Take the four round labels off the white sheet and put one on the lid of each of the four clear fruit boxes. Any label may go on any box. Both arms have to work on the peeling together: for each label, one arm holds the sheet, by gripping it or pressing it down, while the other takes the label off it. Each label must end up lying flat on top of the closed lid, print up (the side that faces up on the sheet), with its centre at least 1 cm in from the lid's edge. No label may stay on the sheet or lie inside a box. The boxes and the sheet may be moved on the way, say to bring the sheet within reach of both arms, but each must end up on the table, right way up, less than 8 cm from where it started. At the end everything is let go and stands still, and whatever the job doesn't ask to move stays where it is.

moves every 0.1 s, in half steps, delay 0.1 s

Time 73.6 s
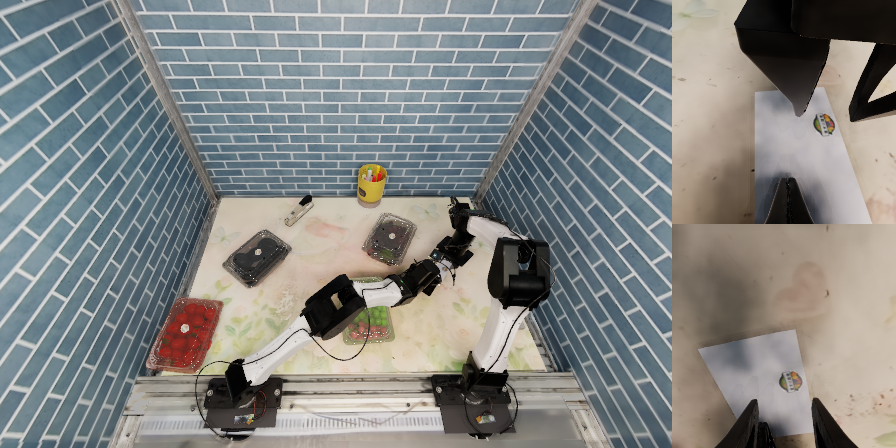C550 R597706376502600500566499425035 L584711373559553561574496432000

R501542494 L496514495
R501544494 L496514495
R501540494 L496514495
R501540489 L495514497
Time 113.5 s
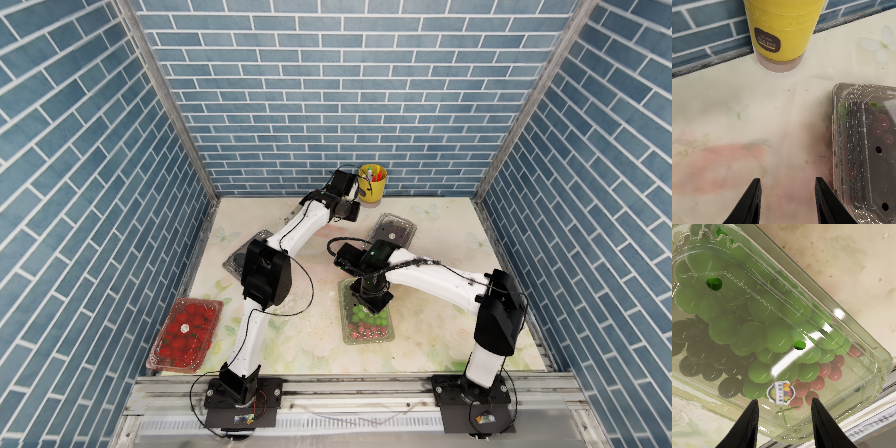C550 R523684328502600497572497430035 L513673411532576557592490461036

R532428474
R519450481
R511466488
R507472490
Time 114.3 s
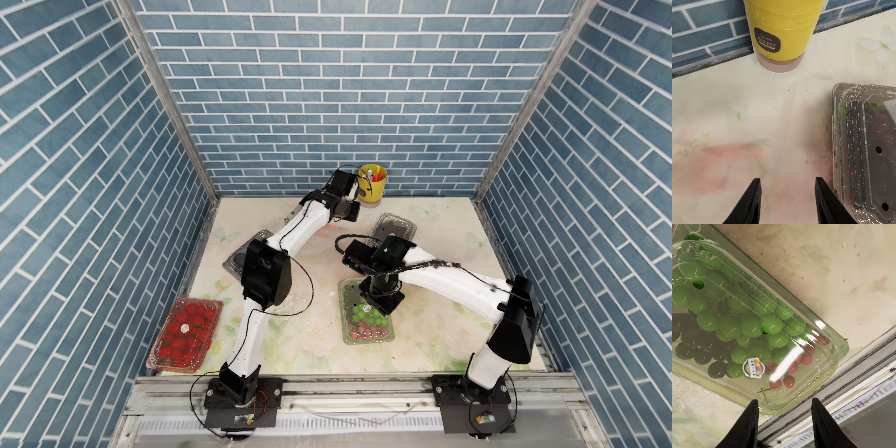C550 R528676325502600497572496430035 L513673411532576557592490461036

R502490496
hold
hold
hold
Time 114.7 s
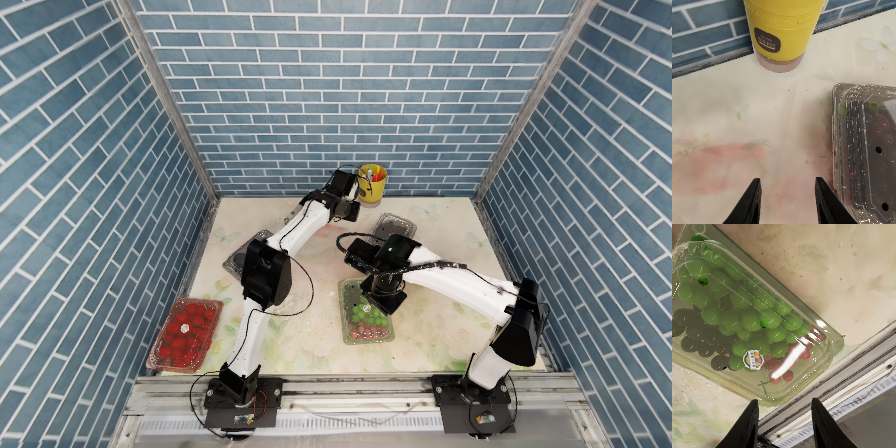C550 R528674324501600498572498430035 L513673411532576557592490461036

hold
hold
hold
hold
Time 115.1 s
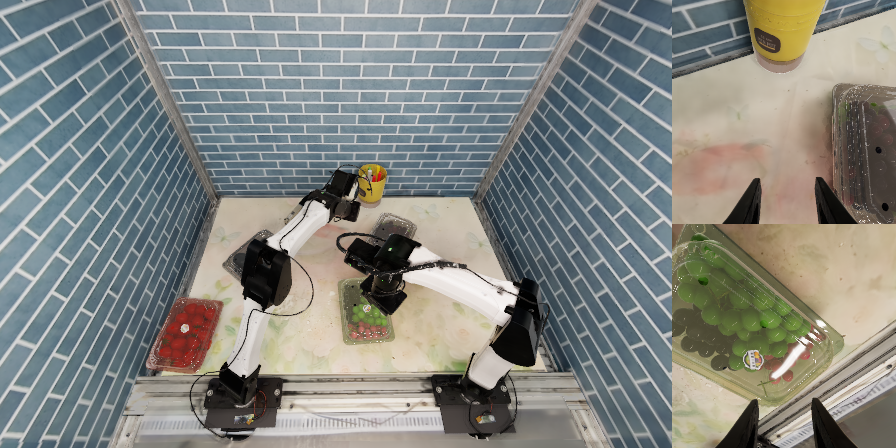C550 R528674324501600498572498430035 L513673411532576557592490461036

hold
hold
hold
hold
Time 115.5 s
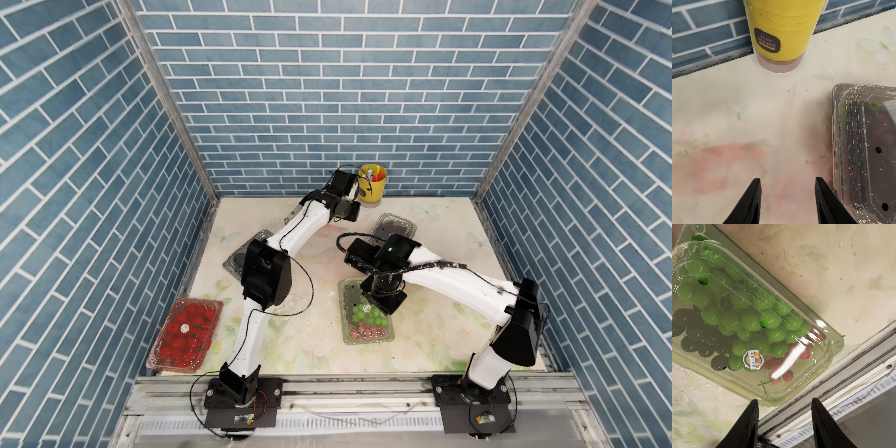C550 R528674324501600498572498430035 L513673411532576557592490461036

hold
hold
hold
hold
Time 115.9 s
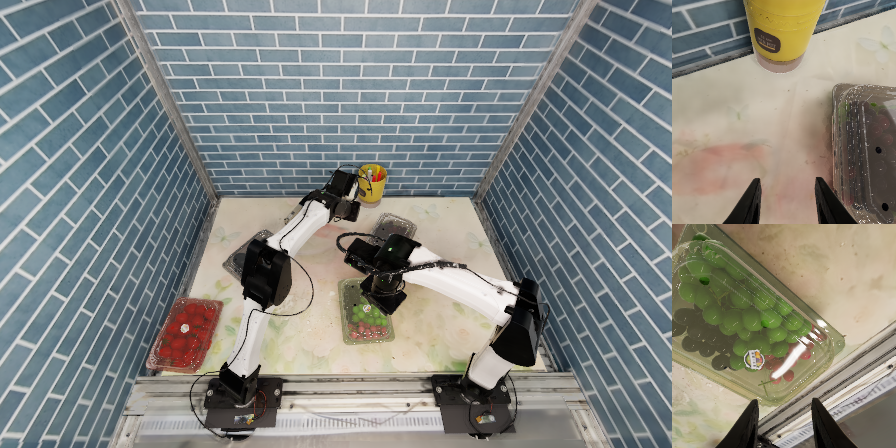C550 R528674324501600498572498430035 L513673411532576557592490461036

done
